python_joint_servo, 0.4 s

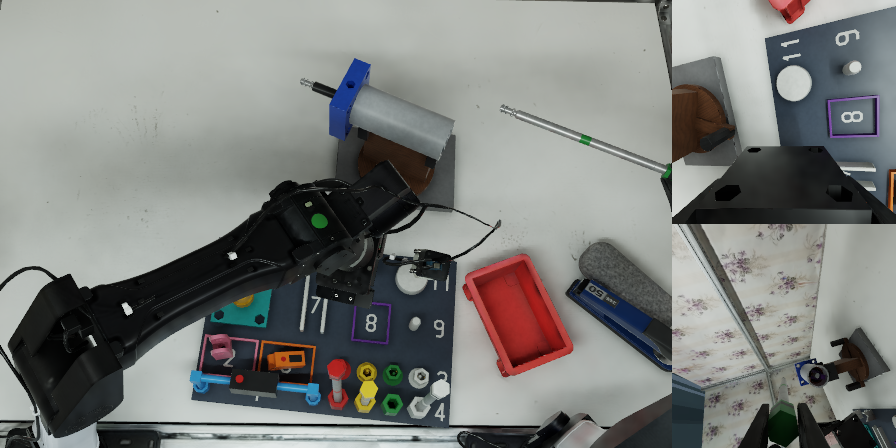R joints -49 80 55 -25 -75 53, 313 -425 243, 84 50 -18, -27 11 -96, 18. L joints -56 112 94 -54 0 48, 250 -68 128, 20 -28 -94, -94 21 -26, 79. Camera -23 -23 990, 34 0 -94, 1 -100 1
right.servo_j([-0.857, 1.403, 0.955, -0.439, -1.311, 0.932])
right.gripper.move(0.018)
left.servo_j([-0.969, 1.949, 1.647, -0.934, 0.004, 0.837])
left.gripper.move(0.079)

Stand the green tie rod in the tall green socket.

right.gripper.move(0.000)
left.servo_j([-0.942, 1.865, 1.567, -1.126, 0.064, 0.770])
left.gripper.move(0.038)
